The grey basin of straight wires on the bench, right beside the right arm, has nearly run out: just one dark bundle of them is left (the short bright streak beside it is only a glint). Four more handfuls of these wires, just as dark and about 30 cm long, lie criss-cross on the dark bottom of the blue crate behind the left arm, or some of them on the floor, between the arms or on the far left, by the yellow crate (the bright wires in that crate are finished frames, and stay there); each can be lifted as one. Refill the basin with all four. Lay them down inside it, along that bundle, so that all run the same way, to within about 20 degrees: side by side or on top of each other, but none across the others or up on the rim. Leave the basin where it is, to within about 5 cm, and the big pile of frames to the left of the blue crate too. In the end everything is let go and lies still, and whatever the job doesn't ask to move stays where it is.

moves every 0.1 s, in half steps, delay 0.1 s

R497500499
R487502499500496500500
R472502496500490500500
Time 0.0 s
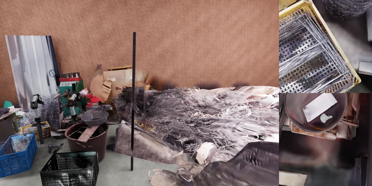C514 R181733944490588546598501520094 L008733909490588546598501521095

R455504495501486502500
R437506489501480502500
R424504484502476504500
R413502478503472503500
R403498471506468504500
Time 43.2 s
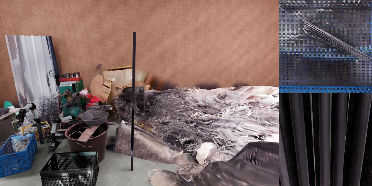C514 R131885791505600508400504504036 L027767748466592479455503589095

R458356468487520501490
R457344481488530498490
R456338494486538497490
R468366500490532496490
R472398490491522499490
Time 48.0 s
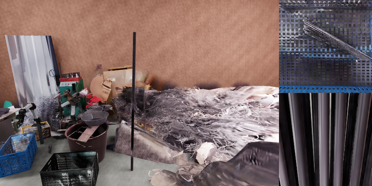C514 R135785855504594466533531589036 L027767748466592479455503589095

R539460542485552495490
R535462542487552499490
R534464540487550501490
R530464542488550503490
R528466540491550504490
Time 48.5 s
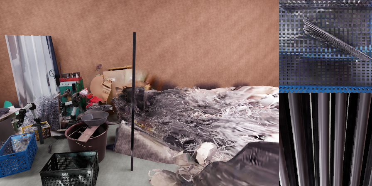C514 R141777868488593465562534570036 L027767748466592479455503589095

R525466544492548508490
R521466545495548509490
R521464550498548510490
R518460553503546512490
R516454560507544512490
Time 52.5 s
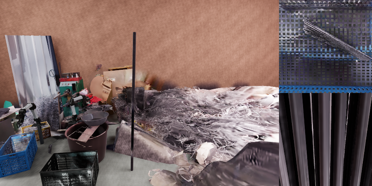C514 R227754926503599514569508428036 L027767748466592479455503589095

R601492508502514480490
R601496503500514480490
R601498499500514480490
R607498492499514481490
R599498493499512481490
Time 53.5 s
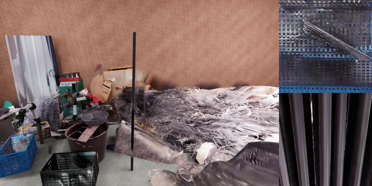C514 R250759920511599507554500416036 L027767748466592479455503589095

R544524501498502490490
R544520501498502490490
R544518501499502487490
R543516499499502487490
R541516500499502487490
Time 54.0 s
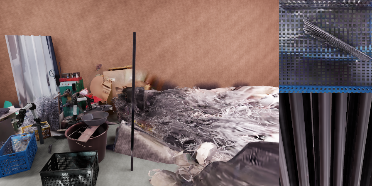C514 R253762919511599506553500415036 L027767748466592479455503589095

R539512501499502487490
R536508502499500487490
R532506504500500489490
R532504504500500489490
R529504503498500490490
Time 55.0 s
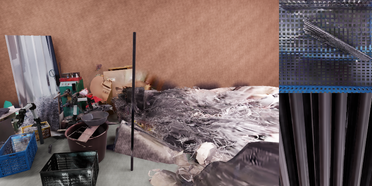C514 R258764920515599506553497415036 L027767748466592479455503589095

hold
R496498500
R496498500
R496498500
R496496500
R498496501
R498496501
R498496501
R498496501
R498496501
R498522496
R500546494503500497490
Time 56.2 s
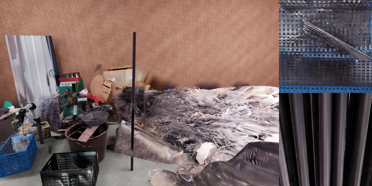C514 R258765919516599506553496415036 L027767748466592479455503589095

R500572496
R506580500
R504560500
R498542501
R494536502
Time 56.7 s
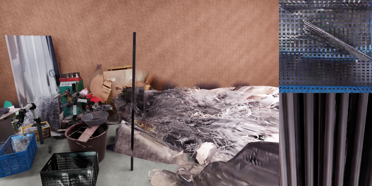C514 R259776918521598507553495415036 L027767748466592479455503589095

R493534503499502507516
R492534501499502509516
R492534501499502509515
R485536495496502512500
R478536494495502515500
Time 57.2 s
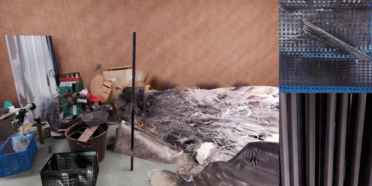C514 R261775919525596509553495415051 L027767748466592479455503589095

R477536492494502516500
R477490492494500516540
R475448491494500516540
R464414476491498510525
R458394466493496503505
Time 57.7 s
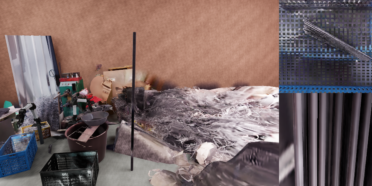C514 R258769921521597512554498416092 L027767748466592479455503589095

R433400452494488500500
R415398442497482497500
R404406436498476494500
R399416434499472492500
R416442444498474494500
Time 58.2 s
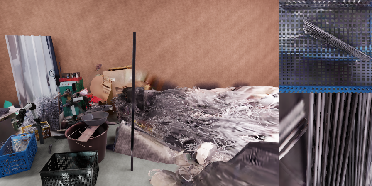C514 R245750912526595515560496420094 L027767748466592479455503589095

R434468456497478497500
R452492468494482502500
R465506478493486505500
R471504482495488504500
R474500485497490503500
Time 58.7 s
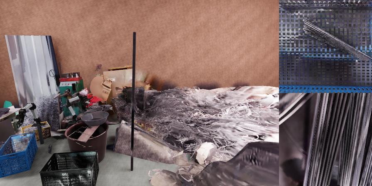C514 R235744906528594518567494426094 L027767748466592479455503589095

R477496486497492503500
R479498487497492503500
R479498487496492502500
R482498488496492502500
R485500491497494503500
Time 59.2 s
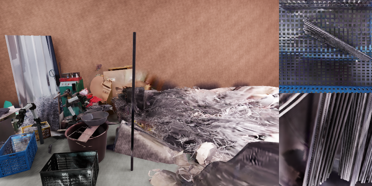C514 R232743904529594519569493428094 L027767748466592479455503589095

R489504494497494503500
R494506496497496503500
R494504496
R494502496
R497502497
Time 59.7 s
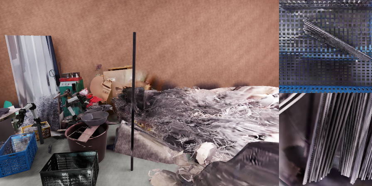C514 R232743904529594519570493429094 L027767748466592479455503589095

R497502497
hold
hold
hold
hold
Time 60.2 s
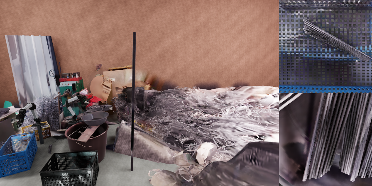C514 R231743903528594519571493430094 L027767748466592479455503589095

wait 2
R472504505499490498500
R442510511498478496500
R421514513496470495500
R412518508497466493500
R418524501495468493500
R431528496493474494500
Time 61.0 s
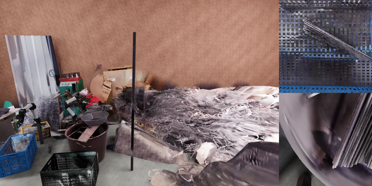C514 R216746906525594525584491447094 L027767748466592479455503589095

R436534496493472494500
R436540496496472495500
R448536495496476495500
R451536497498476494482
R450540499498472494482
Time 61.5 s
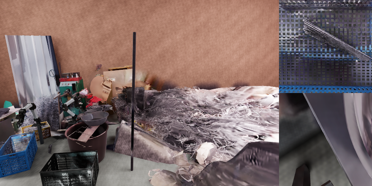C514 R202752905521594529595489470086 L027767748466592479455503589095

R461540501497478497490
R460542504498476496500
R458542509500474496500
R463536509501476497500
R461538510501478497500
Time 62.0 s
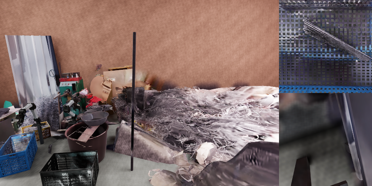C514 R190762904512595528599488497077 L027767748466592479455503589095

R458540513501476497500
R462536512501478497500
R459538511499478498500
R453540511501476497500
R456536509501478497500
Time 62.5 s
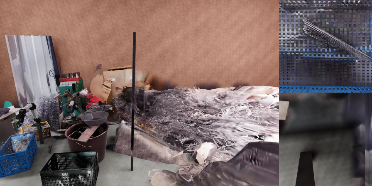C514 R181770904506597525598489518077 L027767748466592479455503589095

R453538507498476496500
R448540506497476497500
R454536504498478496500
R450538499496476495500
R442538496497474497500
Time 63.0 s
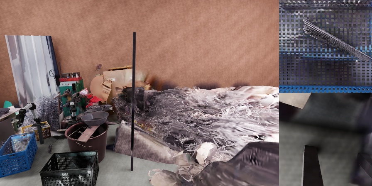C514 R171778902503598520591489540077 L027767748466592479455503589095

R451532497498478496500
R448534489498476494500
R441536483496474495500
R450530484498476496500
R450532479496476495500
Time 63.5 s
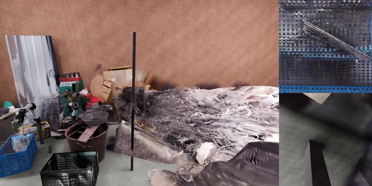C514 R160786898504599514578488562077 L027767748466592479455503589095

R445534473496472495500
R452528474497476497500
R450532469496474495500
R448532463495470493500
R456526466498474494500
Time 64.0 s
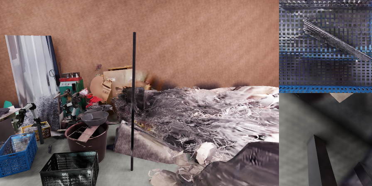C514 R151791892507599511563488577077 L027767748466592479455503589095

R452528463498474494500
R446526459498470496500
R452522463498474496500
R446520459497472497500
R439518456497470499500
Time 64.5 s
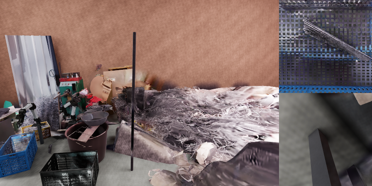C514 R144797884511599509545487588077 L027767748466592479455503589095

R444514460498472501500
R446520453497468499500
R444520449497464499500
R448518452497468499500
R448522448497466499500
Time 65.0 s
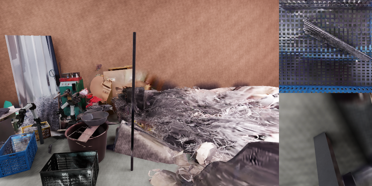C514 R135802874513599508524489596077 L027767748466592479455503589095

R449526445497464497500
R455524449497466497500
R453528444495464498500
R455528439496462500500
R459526443497464499500
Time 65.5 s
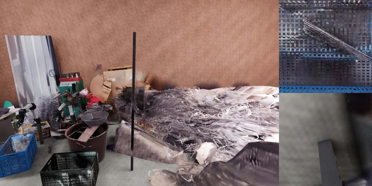C514 R128808864515599509503491600077 L027767748466592479455503589095

R459530439497462499500
R459532439497460497500
R464530444497464497500
R464534439495462498500
R465538437495460498500
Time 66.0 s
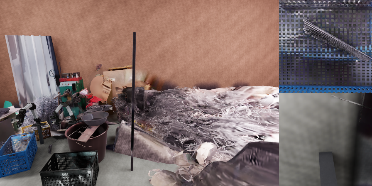C514 R121814853515599509480494598077 L027767748466592479455503589095

R469534441496462500500
R469538437496460500500
R471540434495458498500
R473538440497462497500
R475542435495460498500
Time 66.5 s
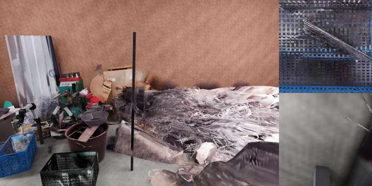C514 R114822842513599509457498590077 L027767748466592479455503589095

R477546434495458498500
R481540443497462499500
R481546439496460500500
R482548436496456500500
R483542444496462500500
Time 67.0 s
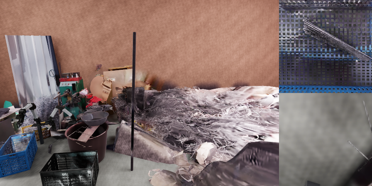C514 R110830831512599509437501578077 L027767748466592479455503589095

R483546438495460498500
R485550437495456498500
R488544444497462499500
R493550442497458499500
R494554440496454500500
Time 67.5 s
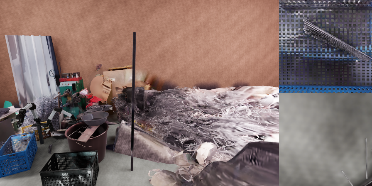C514 R106838820509599508421503561077 L027767748466592479455503589095

R492546449496462500500
R493552447496458500500
R494556444496454500500
R493546453496462500500
R498554449496458500500
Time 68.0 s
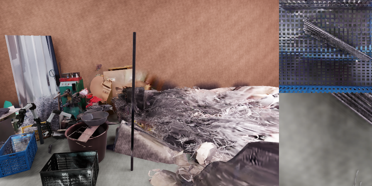C514 R102847810506600505408503539077 L027767748466592479455503589095

R497558447496454500500
R492572438494446502500
R495580437494442502500
R504588446496440502500
R502592452497442503500
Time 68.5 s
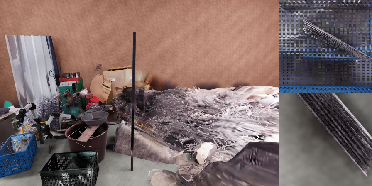C514 R099858800502600503401502511077 L027767748466592479455503589095

R506570467498456501500
R509574479498460501500
R510578487500460500500
R508588488498460501500
R514574492500470500500
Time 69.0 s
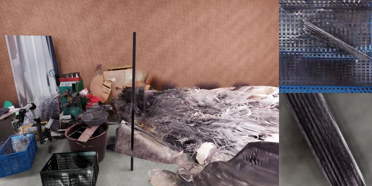C514 R098872796500600501401500486077 L027767748466592479455503589095

R517564495502472499500
R514554492502476499500
R508550488500476500500
R513550495502480499500
R520546500503482497500
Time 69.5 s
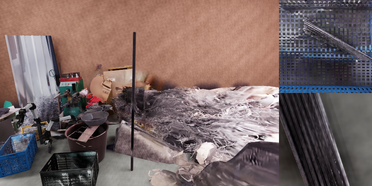C514 R097881795499600500404499474077 L027767748466592479455503589095

R520542500503484497500
R520538500503486497500
R519536499503488497500
R519534499503488497500
R520536500503488497500
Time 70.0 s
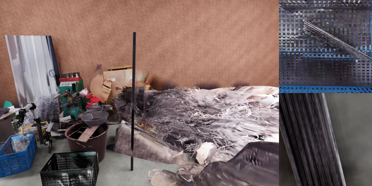C514 R097885795499600500405499468077 L027767748466592479455503589095

R522530502503490497500
R522526502503492497500
R520520500503494497500
R520520500503496497500
R520520500
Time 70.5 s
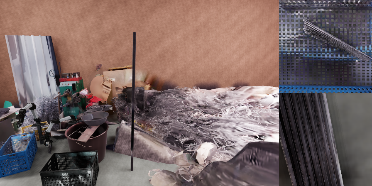C514 R097887795499600500406499465077 L027767748466592479455503589095

R522520502503496497500
R521518504505498496500
R516510502
R507504501
hold
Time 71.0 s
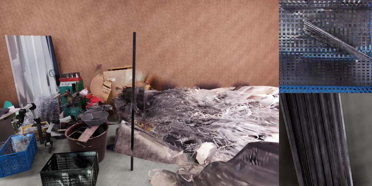C514 R100890795501600501407501463077 L027767748466592479455503589095

R499496503
R499498503
R499498503
R499498503
hold
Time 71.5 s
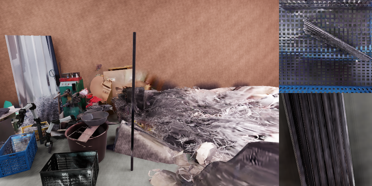C514 R100889795501600502407502463077 L027767748466592479455503589095

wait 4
R498528501500486500500
R499556503500472500500
R499574503500474500500
R510580513503480497500
R513554516503488497500
